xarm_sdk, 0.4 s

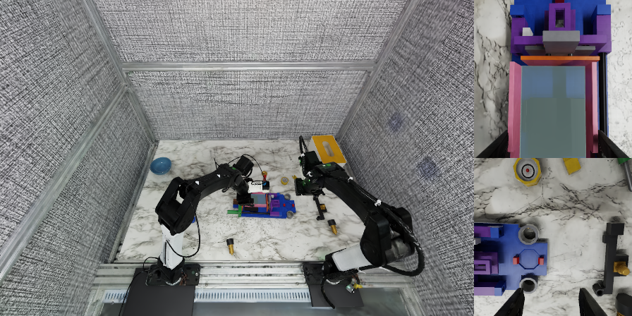R 302 -233 131, 26 0 -97, 0 -100 0, 48. L 302 -11 78, 1 -46 -89, -100 2 -2, 70. Camera -138 52 897, 64 0 -77, 0 -100 -1
right.set_servo_cartesian([301.7, -232.9, 130.8, -179.9, -15.1, -0.2])
right.set_gripper_position(434)
left.set_servo_cartesian([301.9, -11.2, 77.6, -178.6, -27.4, -91.9])
left.set_gripper_position(633)

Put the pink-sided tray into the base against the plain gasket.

right.set_servo_cartesian([301.7, -232.9, 130.8, -180.0, -15.1, -0.2])
right.set_gripper_position(436)
left.set_servo_cartesian([297.8, -8.5, 66.4, -180.3, -26.6, -91.1])
left.set_gripper_position(604)
